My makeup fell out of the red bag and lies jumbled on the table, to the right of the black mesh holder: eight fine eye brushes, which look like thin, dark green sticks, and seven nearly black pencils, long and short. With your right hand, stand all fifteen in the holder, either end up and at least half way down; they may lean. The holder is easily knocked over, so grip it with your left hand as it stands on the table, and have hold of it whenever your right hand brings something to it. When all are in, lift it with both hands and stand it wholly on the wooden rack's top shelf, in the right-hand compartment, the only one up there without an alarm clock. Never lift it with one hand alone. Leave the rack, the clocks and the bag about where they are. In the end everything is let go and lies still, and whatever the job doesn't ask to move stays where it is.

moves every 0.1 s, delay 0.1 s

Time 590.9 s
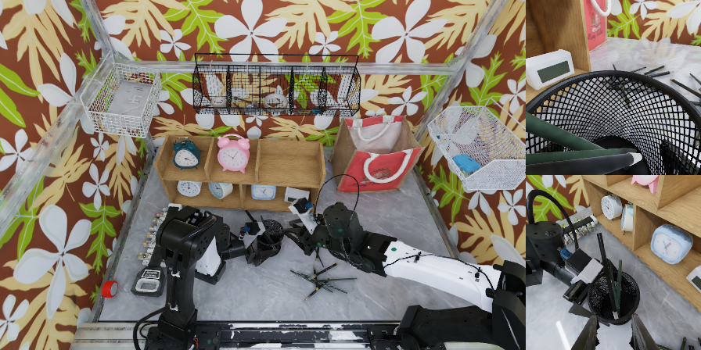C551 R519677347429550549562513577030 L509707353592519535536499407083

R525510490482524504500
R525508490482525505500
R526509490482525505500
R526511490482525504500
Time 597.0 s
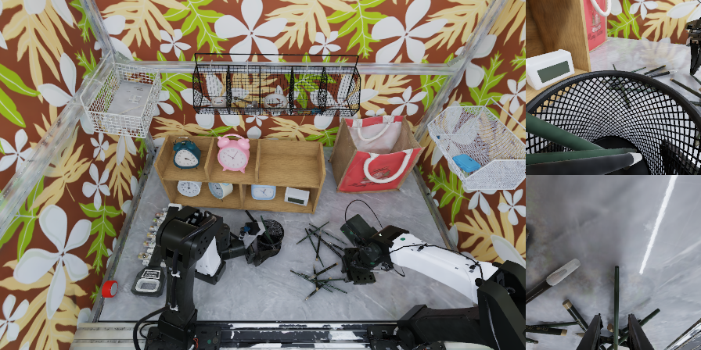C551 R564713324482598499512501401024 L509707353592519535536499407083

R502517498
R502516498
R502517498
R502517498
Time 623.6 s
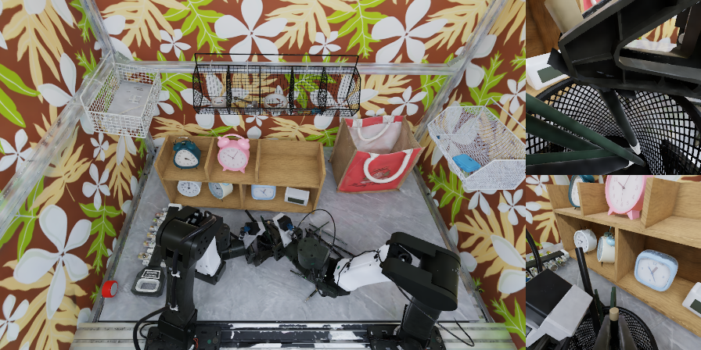C551 R505687356440515579580498560006 L509707353592519535536499407083

R499500497503498502495
R498496498503498502495
R498493498502499503495
R499495499
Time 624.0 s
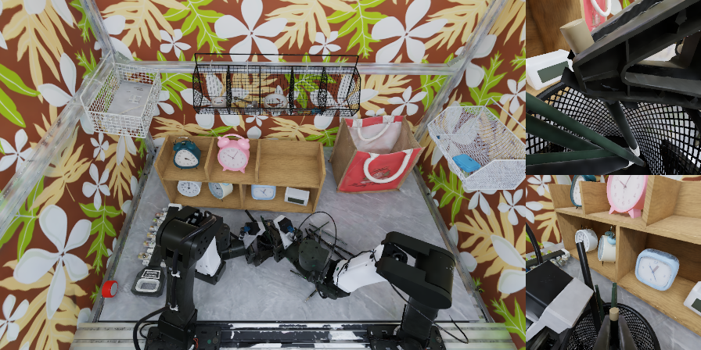C551 R505688355440513579579498561006 L509707353592519535536499407083

hold
hold
hold
hold
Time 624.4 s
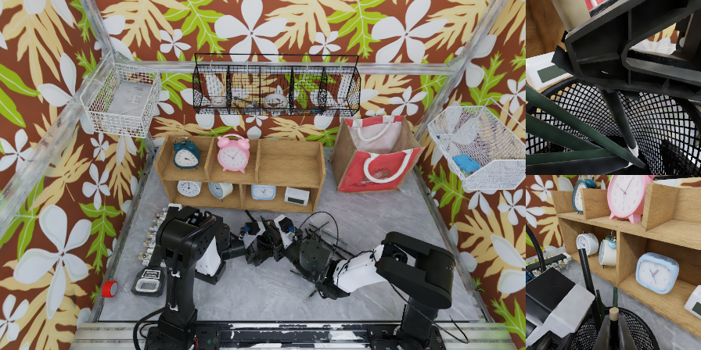C551 R505687355439511579579499561006 L509707353592519535536499407083

hold
R500501499500500499515
R500501499500500499515
R500501500500500499512
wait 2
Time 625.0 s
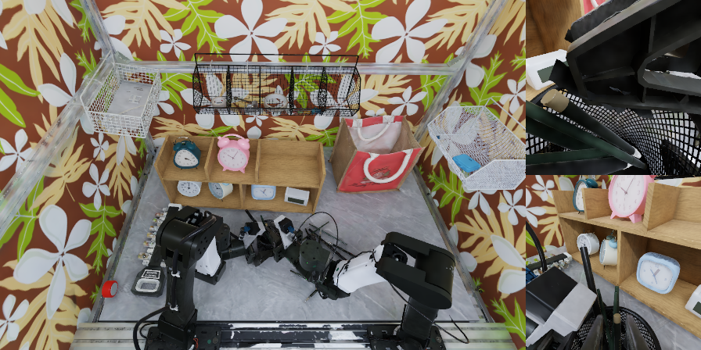C551 R505687355439512578579499562019 L509707353592519535536499407083

hold
R506493493499500498500
R512485485498499497500
R520472475497499497500
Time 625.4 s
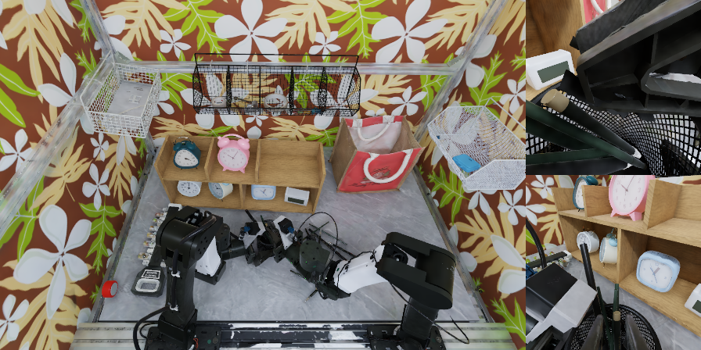C551 R506688354439514578578497562019 L509707353592519535536499407083

R524460469497498497500
R528468469495499494511
R531483470492499490511
R525504481491500488506
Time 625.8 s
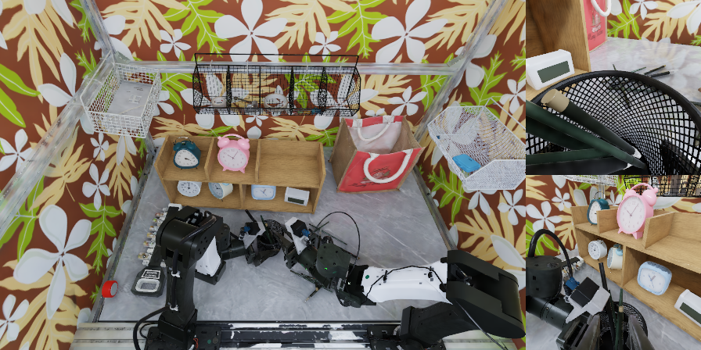C551 R512672344435513575575498566027 L509707353592519535536499407083

R527519482488499483500
R529528480485497479500
R534527473483495478500
R535524470482493478500
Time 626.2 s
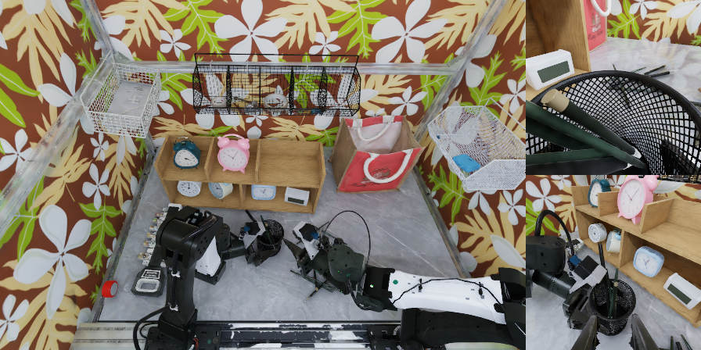C551 R520673337436529571573493568030 L509707353592519535536499407083

R535524468481492477500
R534524468481491476500
R536523468481491476500
R538522467481491476500
